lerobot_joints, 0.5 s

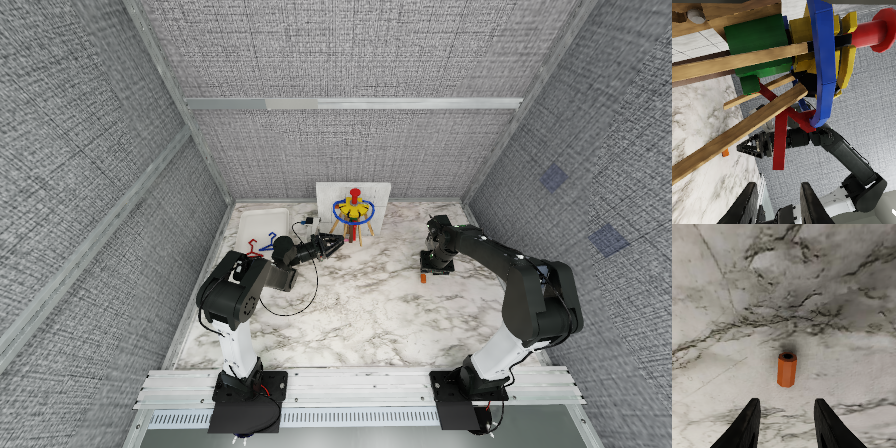R joints 6 102 70 -53 0 13, 332 -266 65, 9 0 -100, -12 -99 -1, 40. L joints -17 112 43 78 54 -85, 375 51 193, 32 -94 10, -25 2 97, 32. Camera -57 67 796, 64 0 -77, 0 -100 0
{"right_j1.pos": 6.4, "right_j2.pos": 101.6, "right_j3.pos": 69.6, "right_j4.pos": -53.1, "right_j5.pos": 0.0, "right_j6.pos": 13.4, "right_grip.pos": 43, "left_j1.pos": -16.6, "left_j2.pos": 111.9, "left_j3.pos": 42.9, "left_j4.pos": 78.3, "left_j5.pos": 54.3, "left_j6.pos": -84.8, "left_grip.pos": 35}

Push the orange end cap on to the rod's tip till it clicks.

{"right_j1.pos": 6.4, "right_j2.pos": 104.2, "right_j3.pos": 68.5, "right_j4.pos": -50.7, "right_j5.pos": -0.1, "right_j6.pos": 15.9, "right_grip.pos": 44, "left_j1.pos": -16.6, "left_j2.pos": 111.9, "left_j3.pos": 42.9, "left_j4.pos": 78.3, "left_j5.pos": 54.3, "left_j6.pos": -84.8, "left_grip.pos": 36}
